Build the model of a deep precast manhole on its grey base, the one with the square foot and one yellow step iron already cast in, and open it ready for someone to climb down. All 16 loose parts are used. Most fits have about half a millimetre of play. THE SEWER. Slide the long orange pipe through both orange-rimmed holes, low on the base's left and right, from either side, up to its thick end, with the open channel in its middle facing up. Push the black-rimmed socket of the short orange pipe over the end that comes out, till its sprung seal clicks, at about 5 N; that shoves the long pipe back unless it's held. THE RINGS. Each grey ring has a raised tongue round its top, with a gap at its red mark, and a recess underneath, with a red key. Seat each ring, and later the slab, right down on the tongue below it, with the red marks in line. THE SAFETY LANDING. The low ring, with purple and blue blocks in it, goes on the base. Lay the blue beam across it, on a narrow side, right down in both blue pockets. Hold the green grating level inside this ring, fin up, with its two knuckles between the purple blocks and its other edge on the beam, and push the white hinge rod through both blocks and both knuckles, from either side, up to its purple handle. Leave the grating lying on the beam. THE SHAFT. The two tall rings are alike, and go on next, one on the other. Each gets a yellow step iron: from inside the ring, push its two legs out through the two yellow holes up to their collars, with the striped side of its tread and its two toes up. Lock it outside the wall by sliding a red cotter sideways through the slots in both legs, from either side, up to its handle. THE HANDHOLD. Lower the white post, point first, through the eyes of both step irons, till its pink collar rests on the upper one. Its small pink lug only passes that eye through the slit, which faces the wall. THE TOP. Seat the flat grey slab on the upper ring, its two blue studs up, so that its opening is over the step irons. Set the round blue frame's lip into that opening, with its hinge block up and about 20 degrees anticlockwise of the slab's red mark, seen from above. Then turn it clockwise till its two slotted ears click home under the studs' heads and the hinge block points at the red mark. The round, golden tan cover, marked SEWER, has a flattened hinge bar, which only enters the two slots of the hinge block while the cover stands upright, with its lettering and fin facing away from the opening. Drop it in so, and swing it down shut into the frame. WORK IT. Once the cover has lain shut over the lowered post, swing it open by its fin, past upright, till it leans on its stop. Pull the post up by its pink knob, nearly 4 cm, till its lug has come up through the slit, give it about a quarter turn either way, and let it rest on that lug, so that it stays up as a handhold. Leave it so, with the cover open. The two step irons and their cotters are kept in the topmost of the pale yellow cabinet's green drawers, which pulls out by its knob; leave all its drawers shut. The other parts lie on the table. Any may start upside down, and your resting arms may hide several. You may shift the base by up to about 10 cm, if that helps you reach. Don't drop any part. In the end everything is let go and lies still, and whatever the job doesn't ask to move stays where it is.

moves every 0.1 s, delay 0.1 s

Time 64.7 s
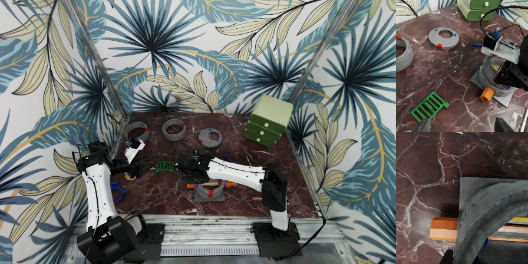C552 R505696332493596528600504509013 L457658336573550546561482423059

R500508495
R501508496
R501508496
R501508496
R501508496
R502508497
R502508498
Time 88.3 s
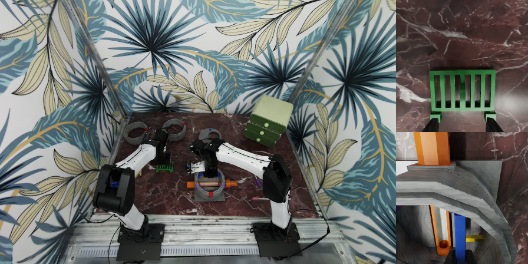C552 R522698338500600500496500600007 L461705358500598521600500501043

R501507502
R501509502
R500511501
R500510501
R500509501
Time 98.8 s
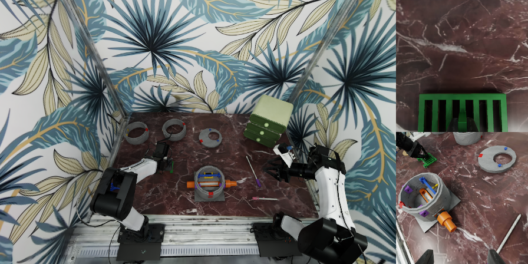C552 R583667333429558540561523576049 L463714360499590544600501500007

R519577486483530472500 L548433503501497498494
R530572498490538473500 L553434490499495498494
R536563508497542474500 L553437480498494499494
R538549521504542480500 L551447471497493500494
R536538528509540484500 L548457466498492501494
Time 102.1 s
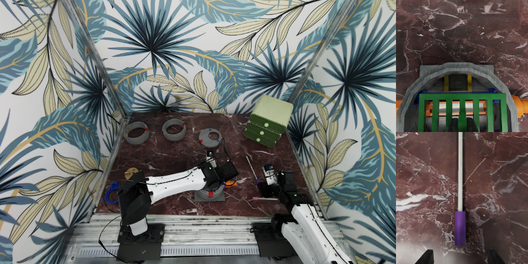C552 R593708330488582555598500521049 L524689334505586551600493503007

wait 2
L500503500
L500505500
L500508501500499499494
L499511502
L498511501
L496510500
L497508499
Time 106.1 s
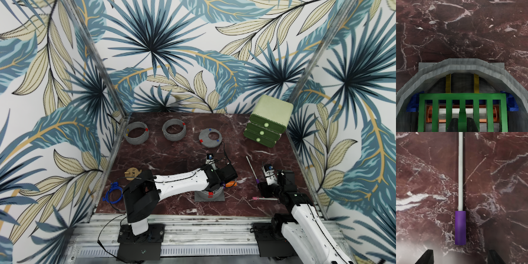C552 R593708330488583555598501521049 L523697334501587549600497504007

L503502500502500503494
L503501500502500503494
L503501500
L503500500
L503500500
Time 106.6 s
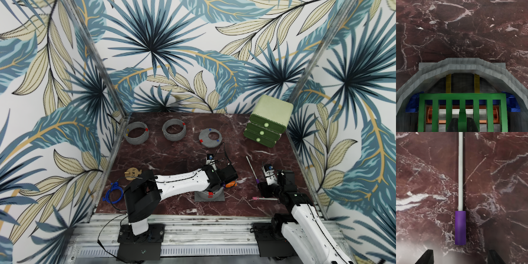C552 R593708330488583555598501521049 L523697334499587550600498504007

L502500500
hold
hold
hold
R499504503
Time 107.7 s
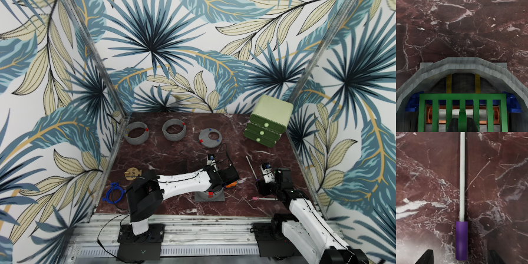C552 R592712333487583554598502522049 L523697334497586550600501504007

R500514505
R500513504
R500513503
R500513502
R500514501
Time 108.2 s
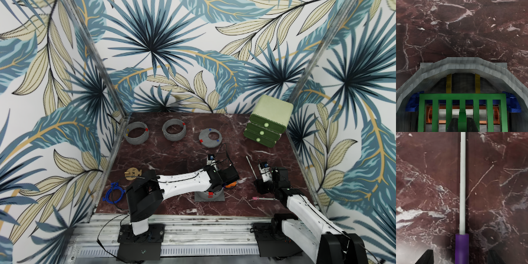C552 R592715336486583555598502522049 L523697334497586550600501504007

R500512499
R501510497
R501508495
R501508495
R501508494
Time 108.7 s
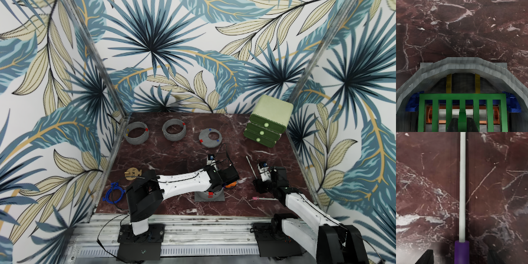C552 R591716337486583555598502522049 L523697334497586550600501504007

R501508494
R501507494
R501504497
hold
hold
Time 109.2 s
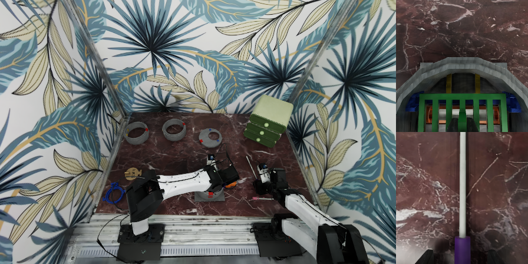C552 R591718336487583554598501521049 L523697334497586550600501504007

hold
hold
hold
R500501499499500500460
R500501499499500500460
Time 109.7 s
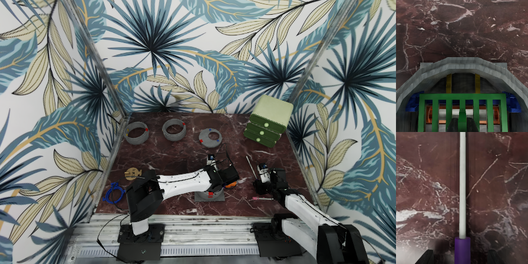C552 R591718336487583554598501521040 L523697334497586550600501504007

R500500499499500500469
R500500499499500500487
R500500499499500500488
R500500499499500500488
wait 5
R500494500
R501488501499499499490
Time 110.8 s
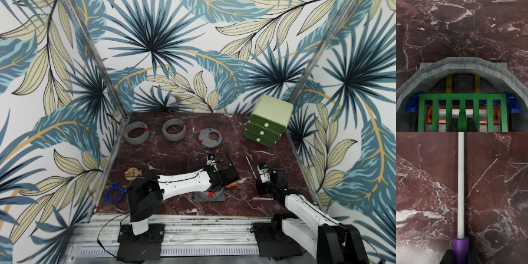C552 R591718336487583554598501521013 L523697334497586550600501504007

R502475502498496497490
R504463504497492495490
R508448505494484490490
R511442501490477487490
R512442491485471486490
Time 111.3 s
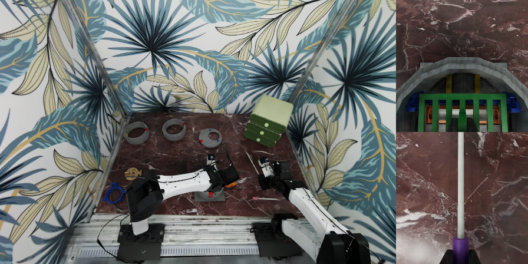C552 R593704339489586550596496529013 L523697334497586550600501504007

R510447481482466487490
R508451470479462490490
R505451464478459493490
R500467464477457499490
R494484465476455505490
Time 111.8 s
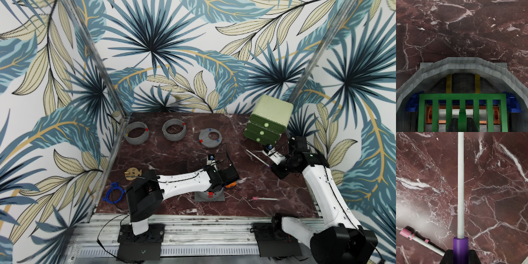C552 R599679338489595530577489562013 L523697334497586550600501504007

R488515468474454515490
R483533474475453523490
R479543479480456531490
R476543482486460536490
R475539482492467537490
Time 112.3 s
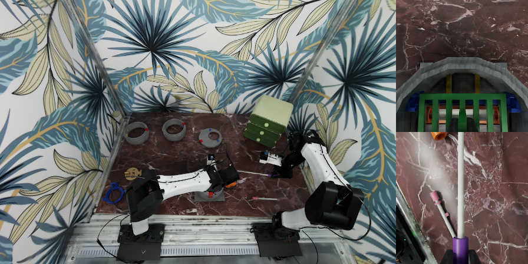C552 R597688331468594486535525590013 L523697334497586550600501504007

R474533483495474536490
R477521488499483528490
R481513492502490521490
R486504495503495514490
R489500495502498510490
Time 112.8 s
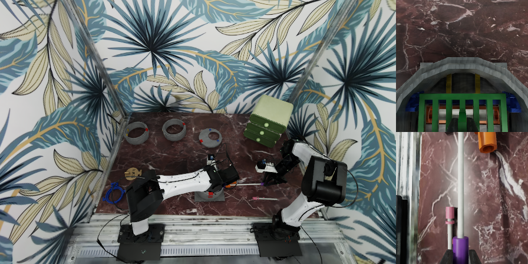C552 R591700327448579467500538592013 L523697334497586550600501504007

R492499495499499507490
R493499494498500506490
R494498493497501506490
R494498493497501506490
R494498493497501505490
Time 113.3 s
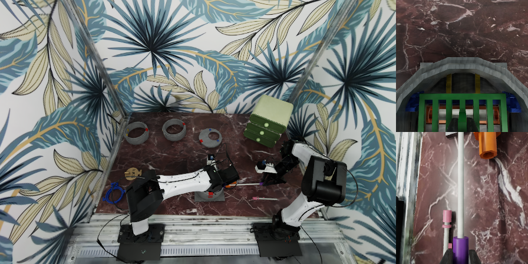C552 R590701327445577468496536593013 L523697334497586550600501504007

R496498494497501503490
R498497496498501502490
R499498497
R499499497
R500499498
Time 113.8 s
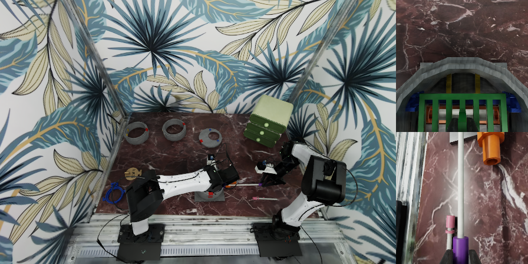C552 R589701326442575468495537593013 L523697334497586550600501504007

hold
hold
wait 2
R498501500
R495502500500500501490
R493502500
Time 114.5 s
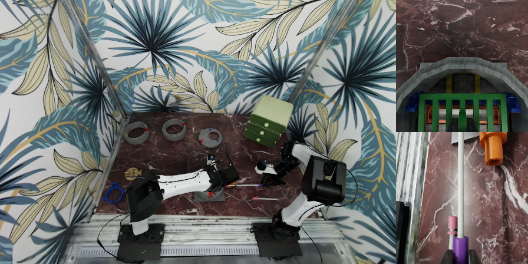C552 R589700325442574467495538592013 L523697334497586550600501504007

R491502501
R492502502
R494502503
R497502504
R498502504
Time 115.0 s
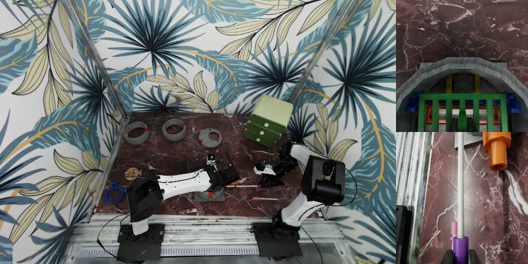C552 R587701324441573466495539592013 L523697334497586550600501504007

R499502504
R499501503
R500500502
hold
hold
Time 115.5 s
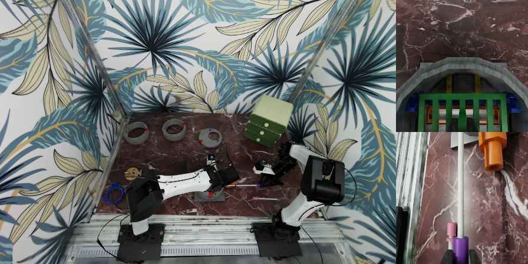C552 R586701325441573467496538592013 L523697334497586550600501504007

hold
hold
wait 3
R498500499
R497500499
R495500500
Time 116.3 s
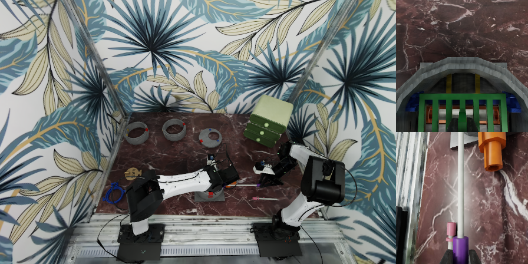C552 R586701325441574467496538593013 L523697334497586550600501504007

R494500501
R494500501
R494500501
R493500501
R492500501
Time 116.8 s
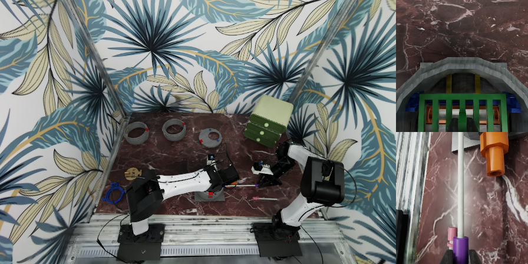C552 R584701325441574467495538592013 L523697334497586550600501504007

R491500501
R491500501
R491500500
R490500500
R489500500
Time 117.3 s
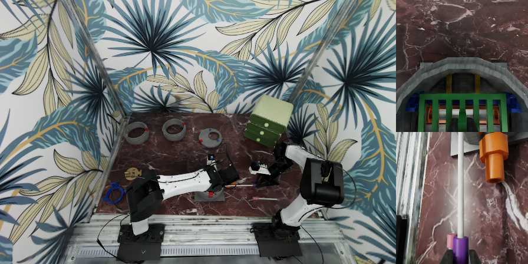C552 R581701325442574467495537593013 L523697334497586550600501504007

R488500500
R500500500500500500490
R500500500
hold
hold
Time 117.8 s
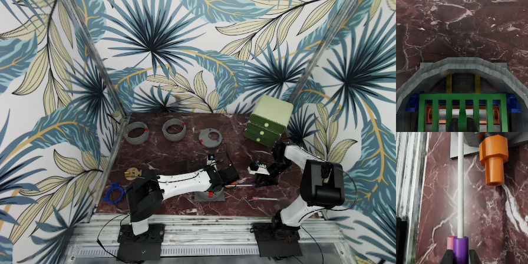C552 R580701325443575468496537593013 L523697334497586550600501504007

R500501500
R499502499499501501490
R496502499
R493502499
R491501499
R500500500500500500490
R500500500
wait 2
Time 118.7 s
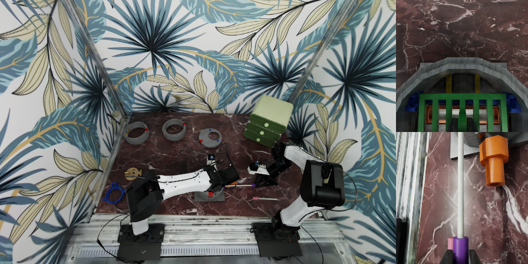C552 R580700325442575468496537593013 L523697334497586550600501504007

R499502500499500501490
R499503500499501503490
R496503499
R493503499
R490502500
R500500500500500500490
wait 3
R499498501500500499490
R498497502500499498490
R496497502
R493497501
R500500500500500500490
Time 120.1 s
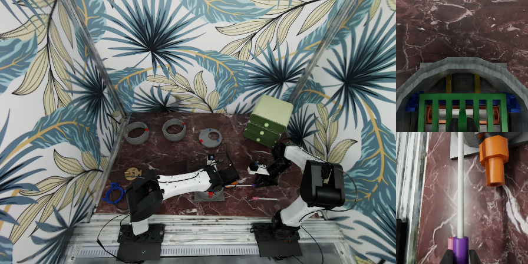C552 R580700325443575468497537593013 L523697334497586550600501504007

R500500500
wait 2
R502500501
R505499502500499500490
R507499502
R509499501
R509499501
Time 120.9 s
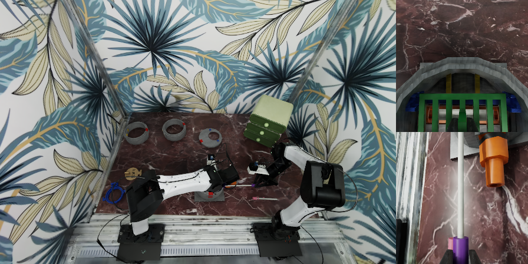C552 R580700325443576468497537593013 L523697334497586550600501504007

R511499501
R513498501
R513498501
R512498500
R510498500499499498490
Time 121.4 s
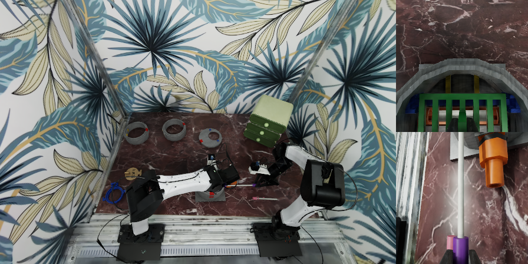C552 R581700325441575469496536593013 L524697334499586551600499504007

R510498500498499497490 L498501499
R510499500498499497490 L498501499
R510499500498499497490 L498501499
R510499500498499497490 L498501499
R510499499498499497490 L498501499
R509499499498499497490 L498501499
R510499499498499497490 L498501499
R510499499498499497490 L498501499
R510499500499499497490 L498501499
R509499500498499497490 L498501499
R509499499498499497490 L498501499
R510499500498499497490 L498501500
R510499500499499497490 L498501500
R510499500499499497490 L498501500
R510499499499499497490 L498501500
R510499500499499497490 L498501499
R510499500498499497490 L498501499
R510499499498499497490 L498501500
R510499499499499497490 L498501500
R510499499499499497490 L498501500
R510499499499499497490
R510499500499499497490
R510499500499499497490 L498501499
R509499499499499497490 L499500499
R510499499499499497490 L501500499
R510499499498499497490
R510499500499498497490
R509500500499498497490
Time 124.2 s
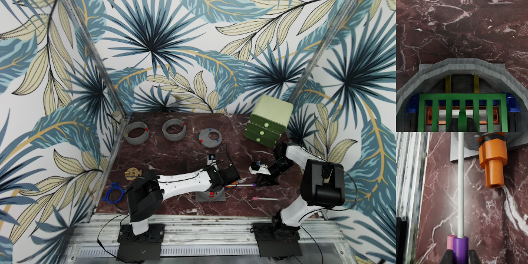C552 R581700325441574468496536593013 L525697334499586551600499504007

R509500500499498497490
R510500500499498497490
R510500500499498497490
R510500500499498497490
R510500500499498497490
R507500499499499497490
R504501499499499498490
R502502499
R500502499
R497502499
R499502499
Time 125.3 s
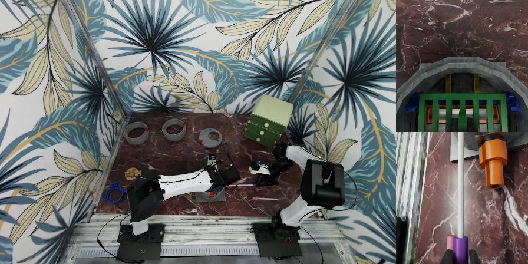C552 R581700325441574468496536593013 L525697333498586550600500504007

hold
hold
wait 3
R501501500499500499509
R502500500500500500500
R502500500
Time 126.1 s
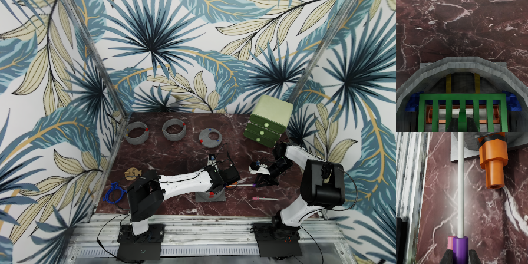C552 R581700325441574468496537593013 L524697333498586550600500504007

R502500501
R502500500
R502500500
R502500500
R502500500
R502500500
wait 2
R500500500
R498500501
R497499501
R497499502500499499500
R494499502
R492499502
R489499502
R500500500
R500500500500500500500
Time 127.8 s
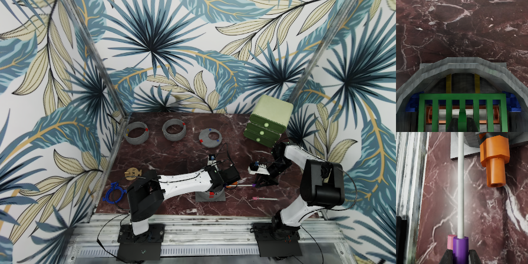C552 R581701325444576467496537593014 L524697333498586551600500504007

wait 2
R499498500
R499498501
R499497501501500500500
R499496502
R500496502
R500495503501500499500
R499495503
R498495503
R498495502
R497495502
R496495502
R496495502
R495495502
R494495502
R492495502
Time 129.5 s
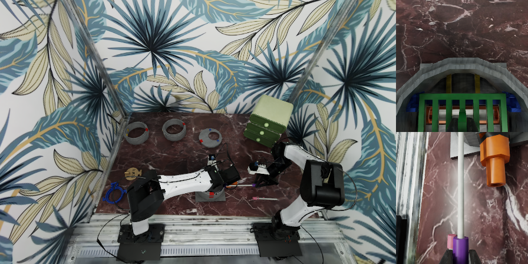C552 R581701325444576467496537593014 L524697334498586551600500504007

R491495502
R490496502
R489495503
R488495503
R500500500500500500500
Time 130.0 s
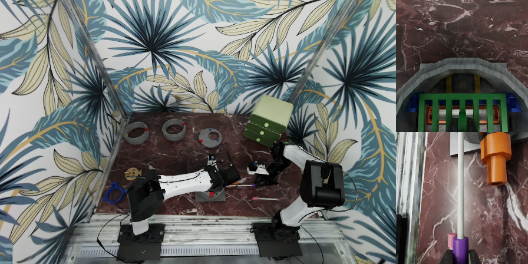C552 R581701325447578466496537593014 L524697334498586551600500504007

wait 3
R498499500501500500500
R498499500503500501500
R498498501504500501500
R497498501505500501500
R497498502506500501500
R496498502506500501500
